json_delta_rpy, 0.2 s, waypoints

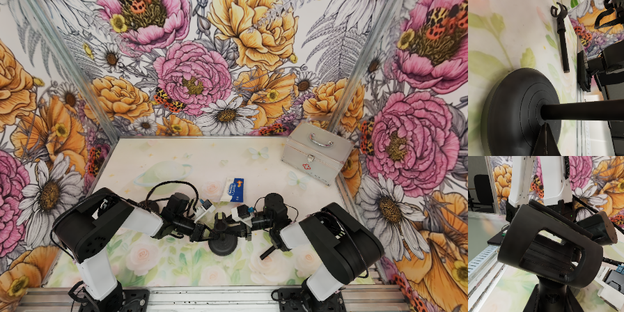R 187 -27 145, -13 99 -7, 99 14 5, 24. L 195 7 33, -20 -90 -40, -55 -23 80, 0. Camera -68 -61 797, 65 -1 -76, -1 -100 0

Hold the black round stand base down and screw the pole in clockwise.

{"right": {"position": {"x": 15.1, "y": -0.1, "z": -12.7}, "rotation": {"roll": -2.2, "pitch": 3.6, "yaw": -18.1}, "grip": 0.19}, "left": {"position": {"x": 0.8, "y": 4.4, "z": -11.6}, "rotation": {"roll": 2.5, "pitch": 0.5, "yaw": 1.5}}}
